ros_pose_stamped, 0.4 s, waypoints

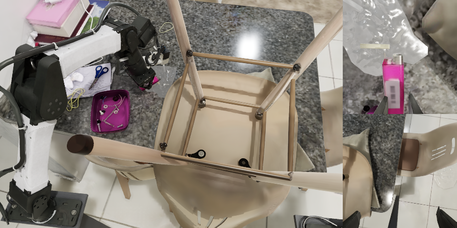R 276 -438 315, 50 2 -87, 2 -100 -1, 92. L 422 171 68, 12 -15 -98, -73 -69 2, 23. Camera -93 -4 707, 53 10 -84, 11 -99 -5
right_pose: {position: {x: 0.2760, y: -0.4383, z: 0.3154}, orientation: {x: -0.966, y: -0.006, z: -0.257, w: 0.009}}
right_gripper: {position: 0.0918}
left_pose: {position: {x: 0.4222, y: 0.1712, z: 0.0680}, orientation: {x: 0.915, y: -0.393, z: 0.084, w: 0.046}}
left_gripper: {position: 0.0231}

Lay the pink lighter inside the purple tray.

right_pose: {position: {x: 0.2761, y: -0.4382, z: 0.3156}, orientation: {x: -0.966, y: -0.006, z: -0.257, w: 0.009}}
left_pose: {position: {x: 0.4249, y: 0.1704, z: 0.0785}, orientation: {x: 0.913, y: -0.394, z: 0.099, w: 0.048}}
left_gripper: {position: 0.0174}
